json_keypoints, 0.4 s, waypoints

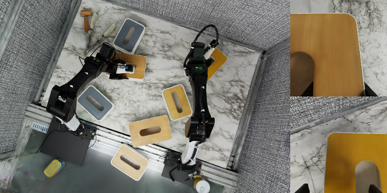R 578 -220 130, 62 -30 -72, -43 -90 1, 69. L 368 136 83, 12 -67 -73, -98 -19 1, 51. Camera 167 -29 1199, 10 3 -99, 31 -95 0
{"right": {"points": [503.8, -183.7, 216.8, 597.2, -180.1, 129.5, 559.5, -260.3, 130.8]}, "left": {"points": [354.1, 217.1, 170.1, 333.8, 129.7, 83.0, 403.1, 143.0, 82.1]}}

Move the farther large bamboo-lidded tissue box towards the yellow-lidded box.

{"right": {"points": [503.7, -183.7, 217.7, 597.0, -180.1, 130.4, 559.7, -259.6, 131.5]}, "left": {"points": [340.5, 219.0, 209.2, 329.3, 131.3, 123.9, 380.7, 140.9, 123.3]}}
